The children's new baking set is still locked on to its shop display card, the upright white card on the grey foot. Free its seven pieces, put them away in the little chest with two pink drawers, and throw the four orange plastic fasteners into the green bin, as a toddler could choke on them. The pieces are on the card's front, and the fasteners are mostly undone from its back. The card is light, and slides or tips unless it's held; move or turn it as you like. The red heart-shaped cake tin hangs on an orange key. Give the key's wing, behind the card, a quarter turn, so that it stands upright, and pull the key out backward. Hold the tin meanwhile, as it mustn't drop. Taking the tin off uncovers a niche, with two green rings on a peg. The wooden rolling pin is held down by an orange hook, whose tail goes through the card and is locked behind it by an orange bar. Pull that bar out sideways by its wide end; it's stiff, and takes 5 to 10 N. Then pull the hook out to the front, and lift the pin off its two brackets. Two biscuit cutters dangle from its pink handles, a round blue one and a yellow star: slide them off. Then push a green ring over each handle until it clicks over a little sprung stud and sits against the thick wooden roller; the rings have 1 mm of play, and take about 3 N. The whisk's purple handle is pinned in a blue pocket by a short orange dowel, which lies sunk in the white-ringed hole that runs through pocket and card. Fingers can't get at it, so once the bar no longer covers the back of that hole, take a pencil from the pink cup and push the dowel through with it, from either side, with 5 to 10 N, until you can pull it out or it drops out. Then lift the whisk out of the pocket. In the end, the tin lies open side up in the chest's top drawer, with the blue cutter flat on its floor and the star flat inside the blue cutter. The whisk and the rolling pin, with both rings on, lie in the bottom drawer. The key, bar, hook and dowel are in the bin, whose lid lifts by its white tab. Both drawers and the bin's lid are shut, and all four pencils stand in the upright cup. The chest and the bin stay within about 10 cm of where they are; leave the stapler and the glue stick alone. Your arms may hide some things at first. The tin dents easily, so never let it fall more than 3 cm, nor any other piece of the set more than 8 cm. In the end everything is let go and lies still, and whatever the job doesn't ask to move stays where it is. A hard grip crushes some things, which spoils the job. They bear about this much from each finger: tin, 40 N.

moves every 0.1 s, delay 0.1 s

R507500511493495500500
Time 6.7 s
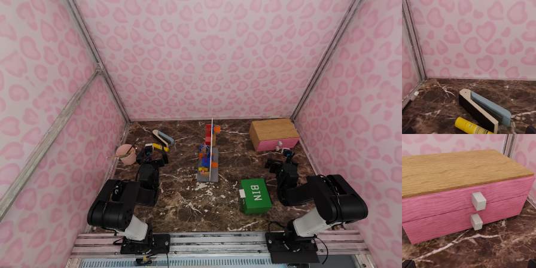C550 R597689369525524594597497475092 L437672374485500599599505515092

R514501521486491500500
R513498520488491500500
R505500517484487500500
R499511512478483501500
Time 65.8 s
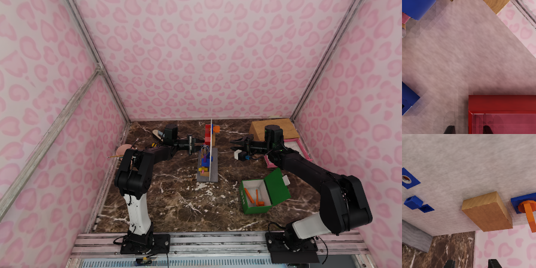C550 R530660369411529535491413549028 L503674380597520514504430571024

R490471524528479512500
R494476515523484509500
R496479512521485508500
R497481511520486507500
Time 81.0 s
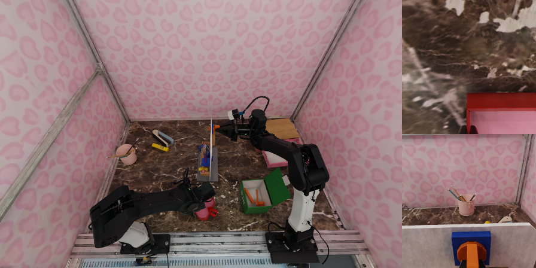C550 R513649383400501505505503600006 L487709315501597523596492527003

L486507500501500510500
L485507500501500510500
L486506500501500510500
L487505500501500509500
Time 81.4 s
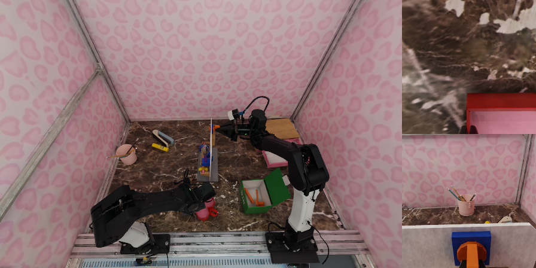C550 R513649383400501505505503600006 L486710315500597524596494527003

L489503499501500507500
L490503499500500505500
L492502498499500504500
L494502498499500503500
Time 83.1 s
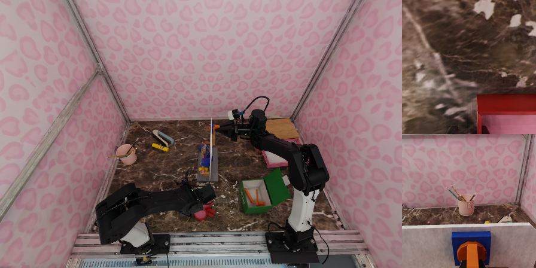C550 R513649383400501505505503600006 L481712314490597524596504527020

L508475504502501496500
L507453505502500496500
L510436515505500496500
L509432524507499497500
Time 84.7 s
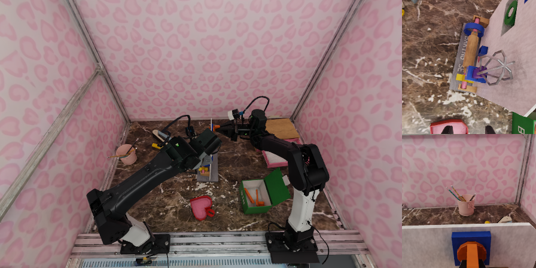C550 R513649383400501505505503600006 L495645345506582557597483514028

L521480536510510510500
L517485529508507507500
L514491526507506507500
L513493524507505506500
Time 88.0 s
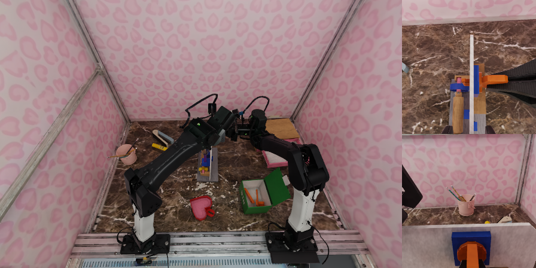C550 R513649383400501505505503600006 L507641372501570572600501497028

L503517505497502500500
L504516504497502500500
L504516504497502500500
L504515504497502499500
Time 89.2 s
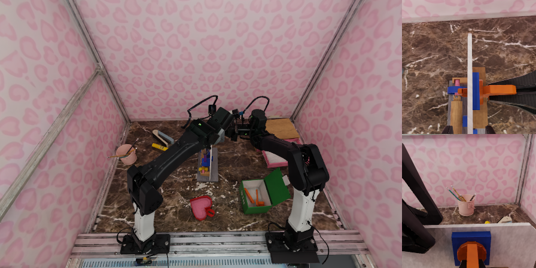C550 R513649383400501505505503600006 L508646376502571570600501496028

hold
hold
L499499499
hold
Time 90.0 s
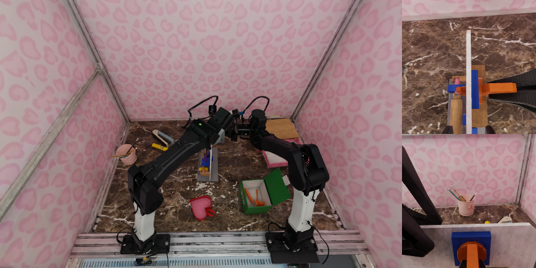C550 R513649383400501505505503600006 L508647375502572569600501495028

R500500500500500500490 L500499500501500499472
L500499500501500499472
L500499500501500499490
hold
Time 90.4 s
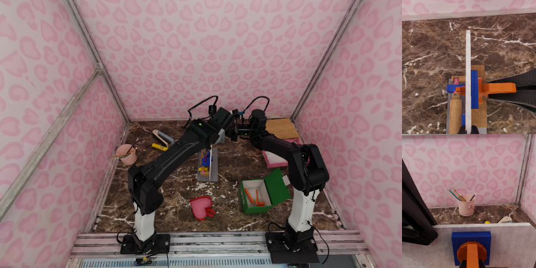C550 R513649383400501505505503600006 L508647375502572569600501495004

hold
hold
R501500501 L497499500501499501496
R503500501 L495499501
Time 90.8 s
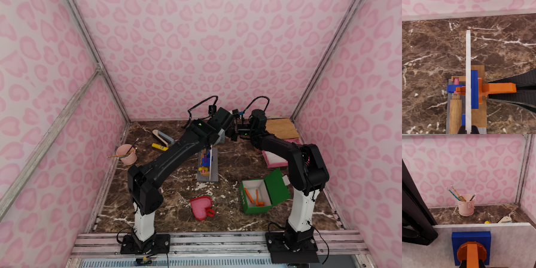C550 R513649383400501505505503600006 L508647375503572570600501495004

R505500501 L493499501500498502496
R505500500 L492500501500498503496
R509500500 L492500501500498503496
R512500500 L492500501500498503496
R515500500 L492500501500498503496
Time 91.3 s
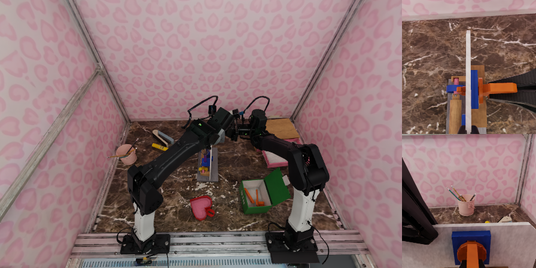C550 R514649383400501505505503600006 L508647375503572570600501495004

R516501499 L492499501500498503496
R515501499 L494499500
R514501499 L495499500500499502496
R514502498 L498499500
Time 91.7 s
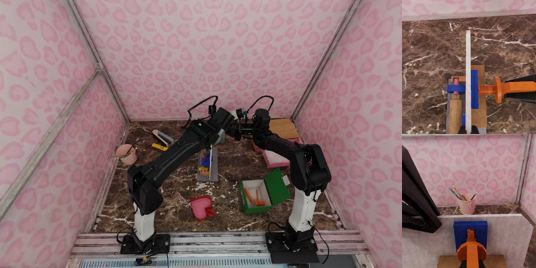C550 R518648383400501504504502600006 L508647376502572570600501496004

R512505496 L500499499500500501496
R509513497496500499494 L501499499
R508517498494500498494 L501499499500501500496
R508518499494500498494
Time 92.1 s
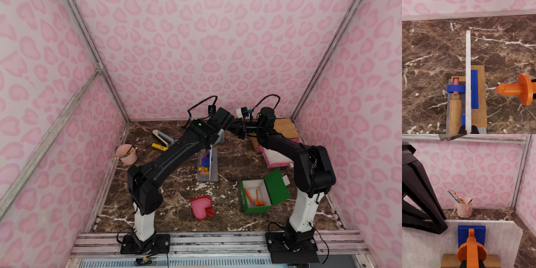C550 R521645382400499505505497600006 L508647376502572570600501496004

R510517499494500498494
R509517499493500498494 L502499499
R506518498492500498494 L502499499
R503519498491500499494 L502499499
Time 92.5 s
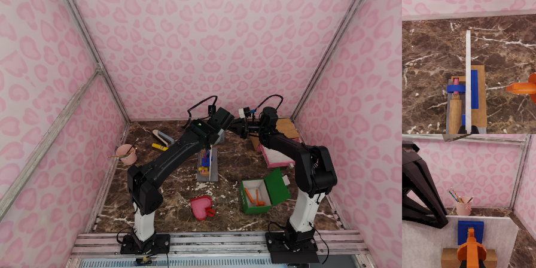C550 R524644382400499504504495600006 L508647376502572570600501496004

R501519498491500499494
R501518499491501499494
R501516500492501498494
R501514501493501499494
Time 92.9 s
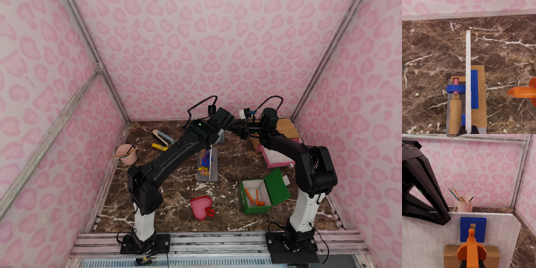C550 R524646382400499504504497600006 L508647376502572570600501496004

R501511502494501499494
R501508502496501499494
R500506502
R500505502
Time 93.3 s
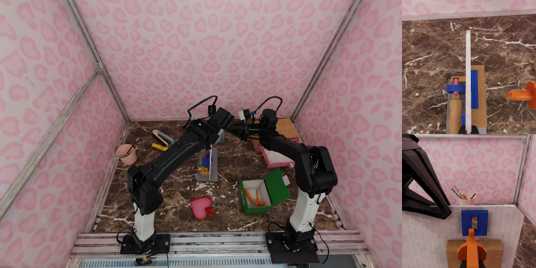C550 R524648381400500504504501600006 L508647376502572570600501496004

R500503502
R500503502
R500502502
R500502502
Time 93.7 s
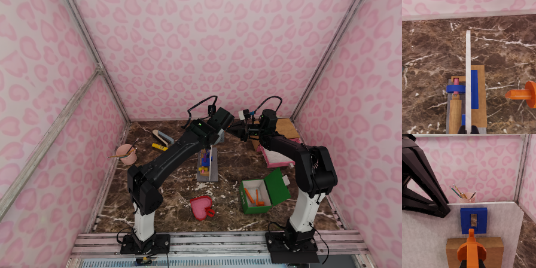C550 R524648381400501505505503600006 L508647376502572570600501496004

R500502501
hold
hold
hold
hold
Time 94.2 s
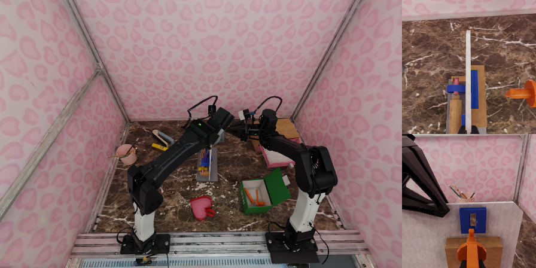C550 R524648382400501505505503600006 L508647375502572570600501496004

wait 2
R506507491500506496494 L500499501500500499514
R514514481499513491494 L500499501500500499508
R515516471500515485494 L501499501501500499522
R512506467505515481494 L502502500500500499514
R507501471507511479494 L500492490500500499509
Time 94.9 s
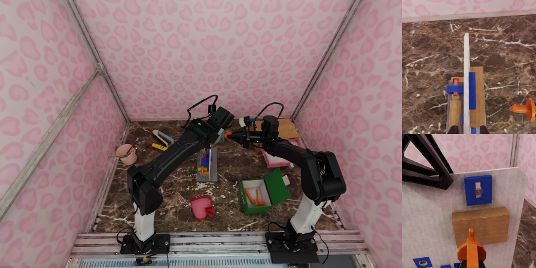C550 R528655376402510516516506599006 L508646376502572570600501495023

R505510473504508479494 L498481480
R502518474500505479494 L496471471499499498500
R503523469499503477494 L484470479495501492500
R505522463499501475494 L469476490491502486500
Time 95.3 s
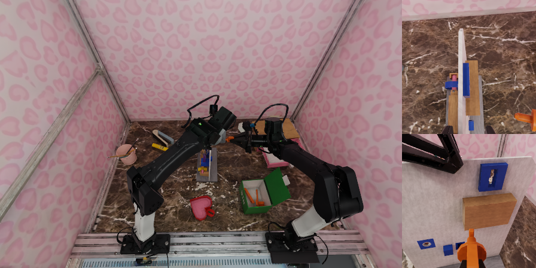C550 R530656370408528526526496597006 L509642372504572569600500493028

R508519458499499473494 L461490502486504482500
R511519456499498472494 L464501507484507479500
R515518455498496472494 L478518507482513479518
R517517456497495472494 L491528507482517478518
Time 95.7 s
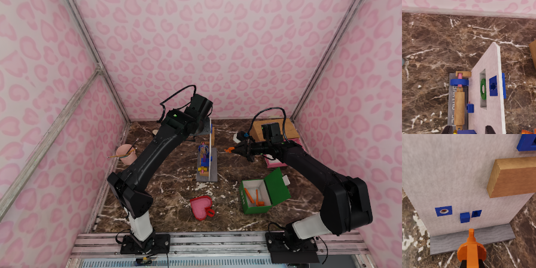C550 R532664359418552525524492597006 L495637375516577562598483496032

R520513456497494473494 L499533508484519476510
R521510457497493474494 L503534509486519475500
R517503467499494481494 L509523505491515480500
R518502469498494482494 L511523504492515481500
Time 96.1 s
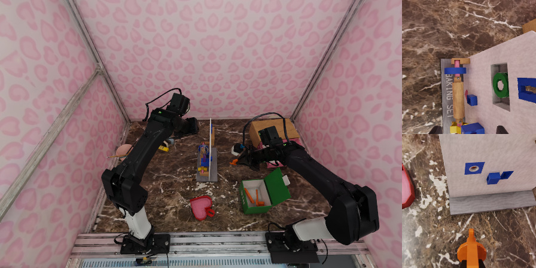C550 R537670348434573518517491598006 L488648379536582545593464492045

R519502469498494482494 L510530506491514481500
R516499471498494485494 L508535505490513483500
R518498469498493485494 L504543504488511483500
R520498469498493484494 L506543500489511481500
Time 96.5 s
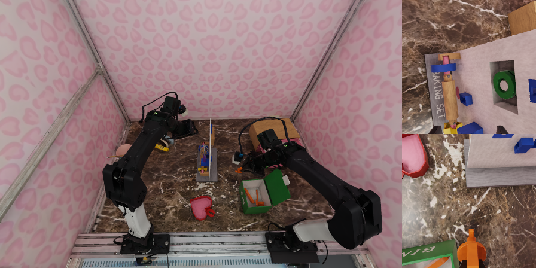C550 R542674341447584512510493599006 L487656381552578534585449487045

R519497471498493485494 L507538497490511482500
R521497470497493484494 L507539495490510481500
R524497470497493483494 L508540492489510480500
R522496472497493485494 L508536490490510482500
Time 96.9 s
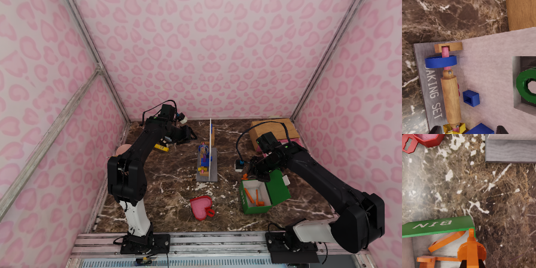C550 R548676334461592506504495600006 L487668381565573522576436488045

R522498473497493485494 L508537486488509481500
R522500474497494486494 L508536482488509480500
R519500477497494488494 L508532480488508481500
R515508480498496491494 L508531477488507481500
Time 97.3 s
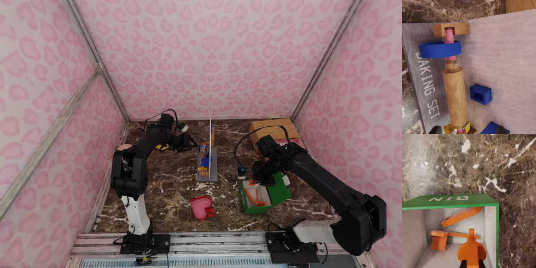C550 R554678328475597501498498600006 L487680377575565509566425491045

R511515483498497494494 L509526475488506481500
R507519485498497496494 L508523474489505482500
R503513491500498498494 L507517480490504484500
R499510496 L505509487493503488500
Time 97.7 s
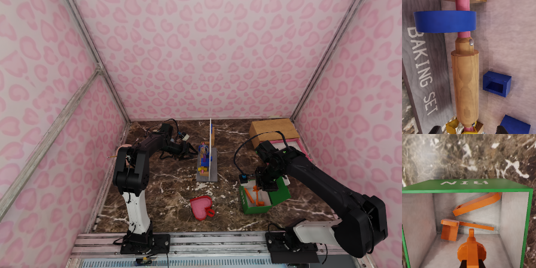C550 R558683324483599497496503600006 L488689371583556500556417497046

R498509497 L504503492496502491500
R498510497 L503500493496502493500
R498509497 L502501492496501494500
R497507497 L502502492495501494500
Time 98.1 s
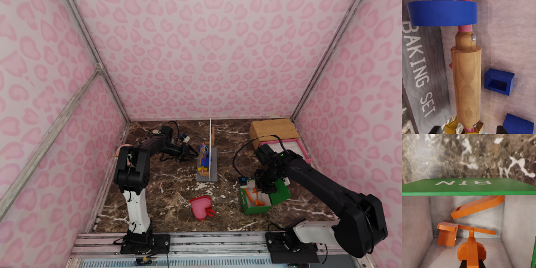C550 R558688324484599497495502600006 L489690370585552498552415496046

R497506497 L501502492495501495500
R497506497 L501503493495501496500
R497506497 L500503494496500497500
R498504496 L500502496497500498500
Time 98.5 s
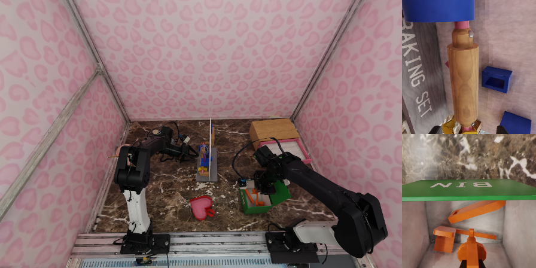C550 R558691324484599498495501600006 L489690369587549496549413497046

R498501496500498501516 L500501497
R498499496500498501516
R498499495500498501513
R498499495
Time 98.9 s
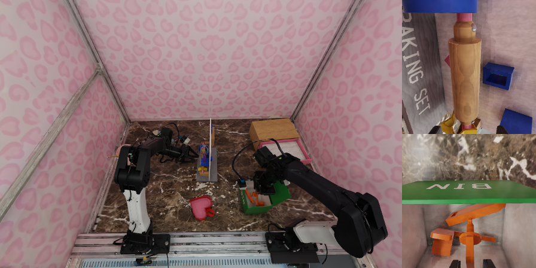C550 R558692324483599499495500600020 L489691368588547495547412499046

R498499494
R498498495
R499498496
R500498497
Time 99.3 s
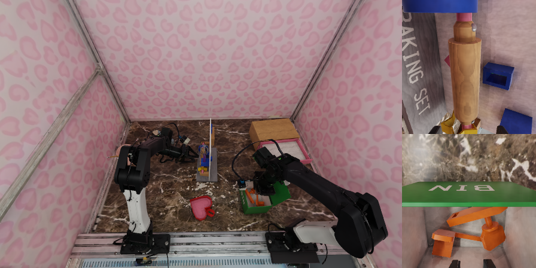C550 R558692324483599499494500600021 L489691368588547495547412499046

R500498497
R500499497
R500500497
R500500498
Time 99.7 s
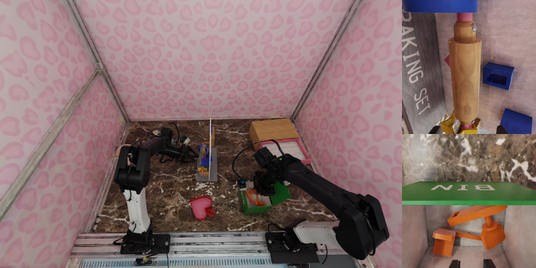C550 R558691323483599499494500600021 L489691368588547495547412499046

hold
hold
hold
hold
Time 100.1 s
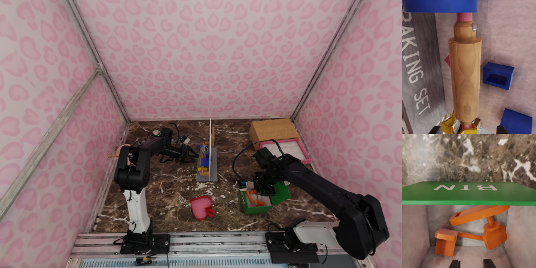C550 R558691323483598498494500600021 L489691368588547495547412499046

hold
R500485500 L507505501
R501470500 L513509502500499501500
R501458502 L518513502
R487460505502499501500 L525517501501499501500
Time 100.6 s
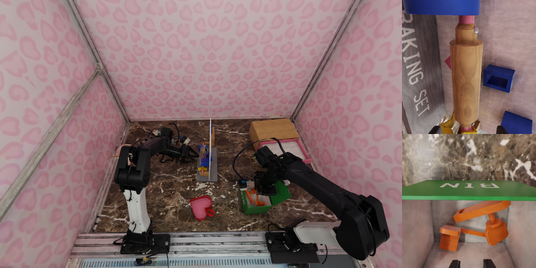C550 R558687323483598498493501600021 L491691369588547496547412501046

R476471503500498501500 L530520502
R465489499499497499500 L522516503
R460503499499498498500 L513510506502498501500
R460510500500499497500 L505504507503498501500
